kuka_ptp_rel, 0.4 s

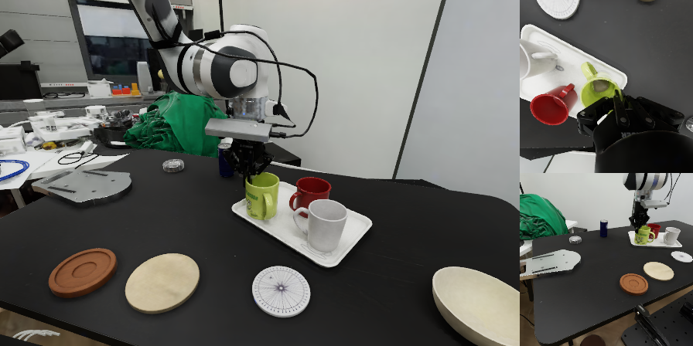R joints 7 37 -19 -113 21 148 -20, 594 -122 87, -1 0 -100, 10 100 0, 8. Camera 33 -261 392, 89 17 -43, 20 -98 3

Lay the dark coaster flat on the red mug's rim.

PTP_REL {A1 0.01, A2 -0.17, A3 0.14, A4 -0.44, A5 0.08, A6 0.66, A7 -0.37}
GRIP(30.0)
